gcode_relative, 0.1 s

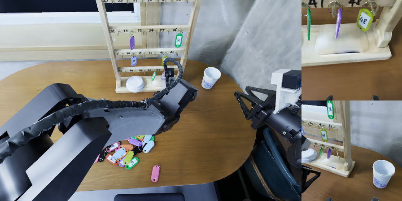R 302 -262 220, 89 42 -18, 42 -91 -1, 39. L 405 -75 75, 81 -10 -57, -8 -99 7, 39. Camera 55 3 548, 56 -2 -83, -2 -100 1

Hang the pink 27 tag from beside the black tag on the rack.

T1 G91 G1 X0.0 Y0.0 Z0.0 A0.0 B0.0 C0.0 S39.1
T2 G91 G1 X-4.8 Y6.7 Z0.2 A0.0 B0.8 C0.2 S39.5
